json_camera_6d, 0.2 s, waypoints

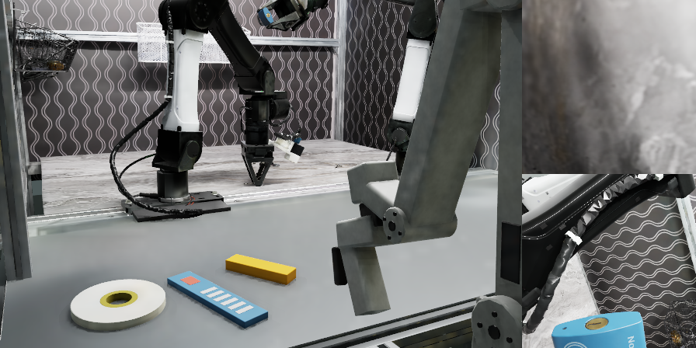R 15 -378 1166, -73 46 -51, -50 -86 -5, 40. L -10 12 1188, -1 98 20, 19 19 -96, 37. Camera 271, 0 -98 -21
{"right": {"position": [0.015, -0.378, 1.166], "rotation": [0.461, -0.214, -0.861, -0.501, -0.864, -0.054], "gripper": 0.040}, "left": {"position": [-0.010, 0.012, 1.188], "rotation": [0.982, -0.029, 0.186, 0.188, 0.193, -0.963], "gripper": 0.037}}

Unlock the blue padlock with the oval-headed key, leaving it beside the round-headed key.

{"right": {"position": [0.015, -0.378, 1.166], "rotation": [0.461, -0.214, -0.861, -0.502, -0.863, -0.054], "gripper": 0.000}, "left": {"position": [-0.010, 0.015, 1.190], "rotation": [0.982, -0.030, 0.186, 0.189, 0.195, -0.963], "gripper": 0.000}}
